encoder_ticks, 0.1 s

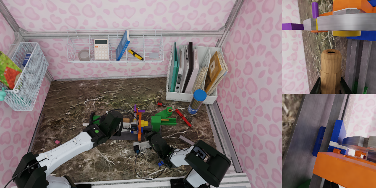R joints 44 88 15 47 15 -85, 283 -90 60, 80 42 -43, 37 23 90, 0. L joints -47 85 60 -23 -17 60, 314 45 157, 65 -26 -71, -72 7 -69, 26. Camera -88 -45 979, 57 -3 -82, -5 -100 0
2549,3045,2219,2578,2219,1083,0,1517,3015,2732,1791,1851,2727,26

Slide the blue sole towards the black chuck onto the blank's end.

2577,3061,2253,2570,2232,1108,0,1517,3015,2732,1791,1851,2727,0
